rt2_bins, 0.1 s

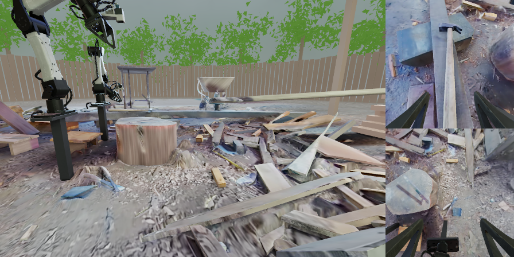R 278 -323 589, 48 -2 -88, -2 -100 2, 94. L 82 485 298, 70 8 -71, 11 -99 -1, 73. Camera 523 -1158 404, 12 97 -22, 99 -12 0

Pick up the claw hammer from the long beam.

0 128 128 128 128 128 128 0 128 128 126 128 128 128 60
